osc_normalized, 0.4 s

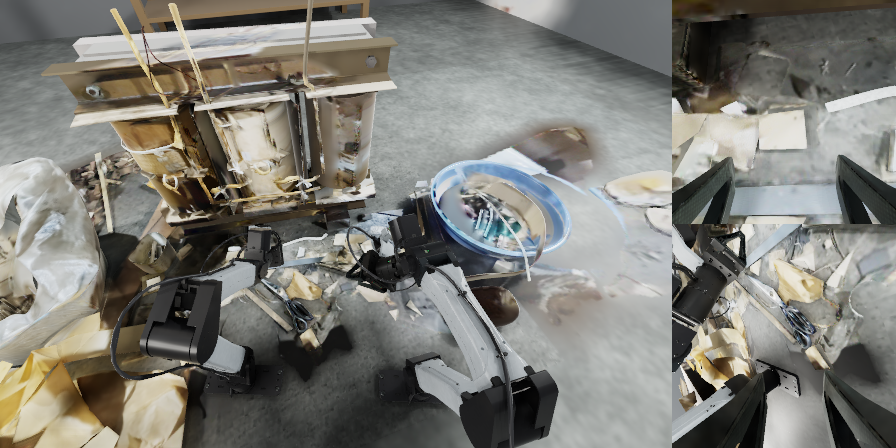R 205 -60 208, 16 68 -71, -9 -71 -70, 40. L 367 230 58, 68 14 -72, 18 -98 -1, 67. Camera -126 -25 829, 63 3 -78, 4 -100 -1

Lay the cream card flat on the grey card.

[0.000, 0.000, 0.000, 0.000, 0.000, 0.000, 0.19, -0.002, -0.002, 0.003, 0.001, -0.006, 0.000, -0.38]
